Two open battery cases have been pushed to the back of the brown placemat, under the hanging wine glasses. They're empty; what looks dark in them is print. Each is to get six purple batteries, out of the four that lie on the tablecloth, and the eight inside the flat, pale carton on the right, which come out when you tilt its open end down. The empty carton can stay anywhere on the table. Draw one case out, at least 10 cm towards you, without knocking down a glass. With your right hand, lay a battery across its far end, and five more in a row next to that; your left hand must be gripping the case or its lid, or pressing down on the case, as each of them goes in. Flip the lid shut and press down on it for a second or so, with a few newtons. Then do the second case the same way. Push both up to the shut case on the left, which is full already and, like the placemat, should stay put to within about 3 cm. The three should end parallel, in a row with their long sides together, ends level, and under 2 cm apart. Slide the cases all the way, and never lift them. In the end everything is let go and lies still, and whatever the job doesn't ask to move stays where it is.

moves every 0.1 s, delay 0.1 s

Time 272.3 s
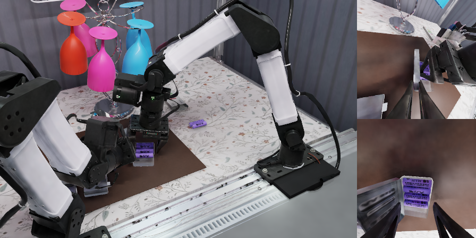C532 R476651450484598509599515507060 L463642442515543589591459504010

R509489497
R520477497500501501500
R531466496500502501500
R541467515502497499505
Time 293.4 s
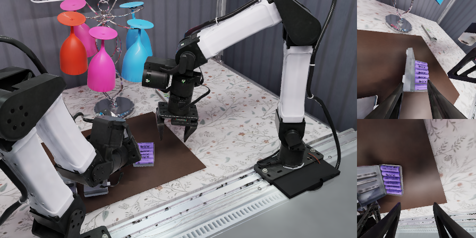C532 R500639452486599507598513513060 L468641443516543589591459503053

R571492534510477485500 L511503506495496508511
R564491534509483489500 L515507504494498508506
R557490534508488492500 L520508503494500508500
R537494523506491494500 L513507502495500506500
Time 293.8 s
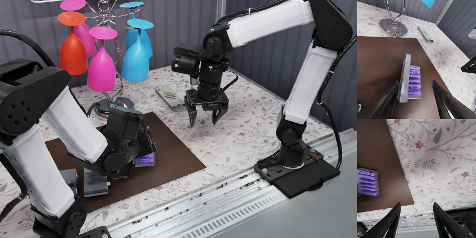C532 R520634463491599514597505525060 L475639446514545588593464503064

R520500511504492494500 L504506500496499504500
R508505502502493494500 L496509499491499505500
R505507500501495495500 L495510500486500507500
R504506500500496496500 L494518494476503510495
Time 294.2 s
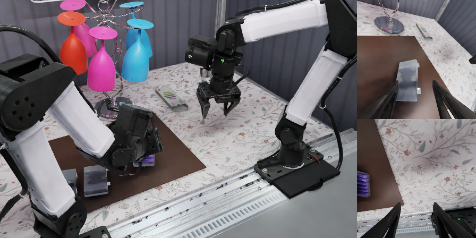C532 R524632466492598517596503529060 L477639447513549586595468504064

R503506500500497496500 L490528485467505513495
R502505500500498497500 L488531481464506514492
R501504500 L488529479464506514492
R501503500 L489525481464507514492
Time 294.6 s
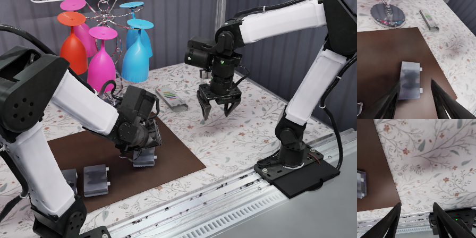C532 R525634466495599516595500531060 L476640449510568572597477508054

L489523482464507514492
L488520482464507514492
L488518481464507514492
L491513491468506512492
